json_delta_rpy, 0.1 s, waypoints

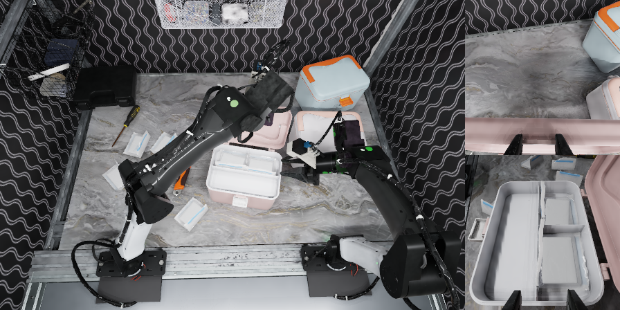R 230 -151 179, 16 84 -52, 98 -19 -1, 39. L 362 -60 295, 71 -13 -69, -19 -98 -1, 31. Camera -99 17 897, 46 -2 -89, -3 -100 1

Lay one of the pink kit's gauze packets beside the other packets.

{"right": {"position": {"x": 5.9, "y": 34.9, "z": -20.0}, "rotation": {"roll": -0.4, "pitch": -0.6, "yaw": 0.0}, "grip": 0.41}, "left": {"rotation": {"roll": 0.3, "pitch": 0.1, "yaw": -0.7}, "grip": 0.28}}
